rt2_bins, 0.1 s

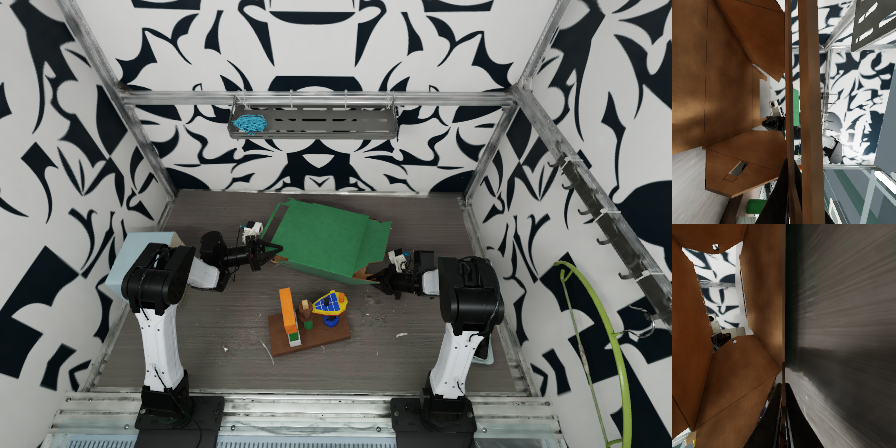R 362 -175 31, 31 82 -47, -13 -46 -88, 3. L 411 104 124, 23 -97 -2, -1 -2 100, 2. Camera -114 -63 914, 62 0 -78, 1 -100 1

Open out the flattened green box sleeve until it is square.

0 128 128 128 128 128 128 255 128 128 128 128 128 128 255
